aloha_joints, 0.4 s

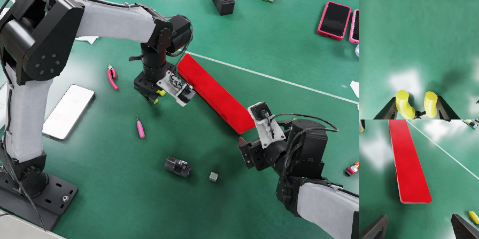R joints 17 81 21 23 -15 -29, 315 -146 65, 67 47 -58, 69 -68 25, 86. L joints -23 118 82 -53 1 76, 348 146 17, -1 1 -100, -99 16 1, 52. Camera -72 -96 696, 47 19 -86, 40 -92 2
[-0.406, 2.068, 1.433, -0.932, 0.010, 1.328, 0.57, 0.288, 1.416, 0.373, 0.408, -0.255, -0.511, 0.93]

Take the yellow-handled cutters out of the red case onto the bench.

[-0.396, 2.059, 1.424, -0.918, 0.014, 1.347, 0.12, 0.290, 1.411, 0.373, 0.420, -0.270, -0.517, 0.93]
